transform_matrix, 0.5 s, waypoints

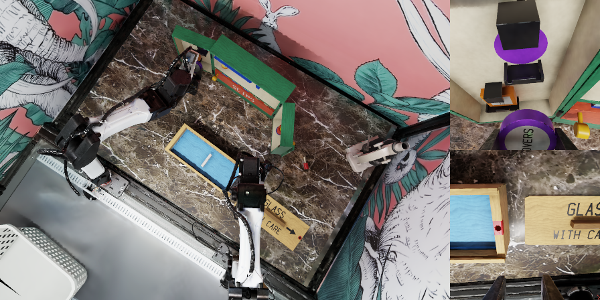R 233 -176 169, 4 0 -100, -9 -100 0, 29. L 500 199 151, 83 10 -54, 9 -100 -3, 45. Camera 203 -116 1229, 10 7 -99, 53 -85 0
right matrix: 0.995 -0.090 0.043 0.233 -0.090 -0.996 -0.002 -0.176 0.043 -0.002 -0.999 0.169; gripper: 0.029
left matrix: 0.545 0.093 0.833 0.500 0.024 -0.995 0.095 0.199 0.838 -0.032 -0.544 0.151; gripper: 0.045

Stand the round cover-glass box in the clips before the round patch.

right matrix: 0.994 -0.084 0.071 0.235 -0.084 -0.996 -0.003 -0.178 0.071 -0.003 -0.997 0.174; gripper: 0.030
left matrix: 0.465 0.131 0.876 0.521 0.065 -0.991 0.114 0.202 0.883 0.004 -0.470 0.176; gripper: 0.040
